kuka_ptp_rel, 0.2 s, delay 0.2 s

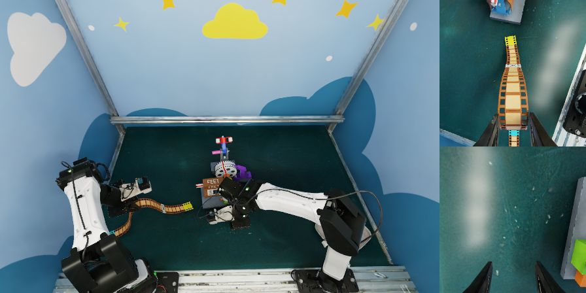R joints 59 105 74 -49 -7 -43, 193 9 68, -2 19 -98, 99 14 1, 50. L joints 31 78 72 -86 26 103, 216 346 196, 19 -40 -90, -94 -34 -4, 34. Camera -112 78 906, 63 -3 -78, -2 -100 2

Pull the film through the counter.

R: GRIP(50.4)
L: PTP_REL {A1 -3.05, A2 -2.15, A3 -4.40, A4 2.98, A5 -0.26, A6 -0.44}
L: GRIP(0.0)
